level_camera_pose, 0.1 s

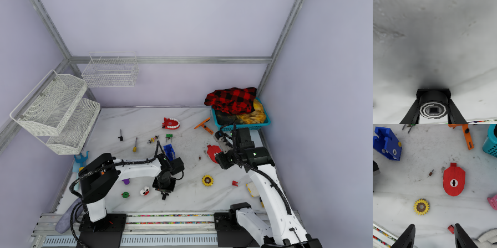R 162 661 333, -25 86 44, 86 0 50, 49. L -103 863 242, -3 99 -15, 98 0 -18, 33. Camera 883, 0 79 62, 100 -1 0
R541665333475586544586500550049 L474716311497599485598500482033

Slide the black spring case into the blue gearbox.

R540665333474586544586500551047 L474715311497599484598500482000
